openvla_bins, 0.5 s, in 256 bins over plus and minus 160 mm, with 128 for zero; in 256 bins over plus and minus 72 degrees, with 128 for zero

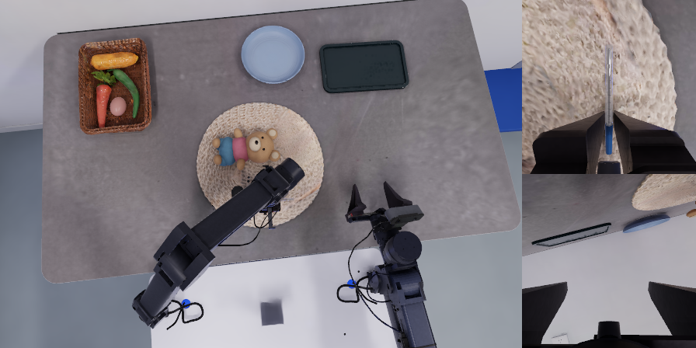R 282 35 897, -19 -89 41, -96 7 -28, 88. L 21 75 1000, -2 20 98, 5 98 -20, 7. Camera 1012, 1 -20 -98

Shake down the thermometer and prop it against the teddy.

128 128 128 128 128 128 255 93 123 84 141 125 128 0
